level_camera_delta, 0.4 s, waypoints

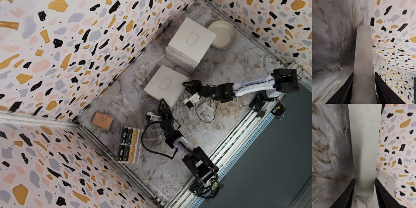R 172 1066 277, -76 52 39, -43 -85 31, 45. L 44 1089 186, -14 30 95, -30 -92 24, 45. Camera 1164, 0 99 16, 100 0 0

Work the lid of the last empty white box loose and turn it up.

R503497500491500488499 L500500500500500500496
